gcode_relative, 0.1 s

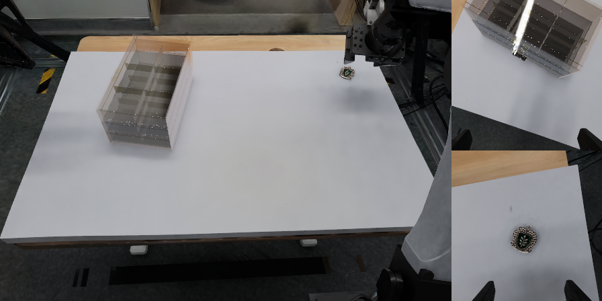R 510 -410 74, 42 -8 -90, -18 -98 0, 65. L 420 243 189, 13 -53 -84, -95 -31 5, 95. Camera -51 -58 534, 57 -5 -82, -6 -100 3

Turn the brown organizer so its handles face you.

T1 G91 G1 X0.0 Y0.0 Z0.0 A0.0 B0.0 C0.0 S64.8
T2 G91 G1 X7.4 Y-5.8 Z-5.8 A-1.4 B-1.5 C-3.2 S94.6
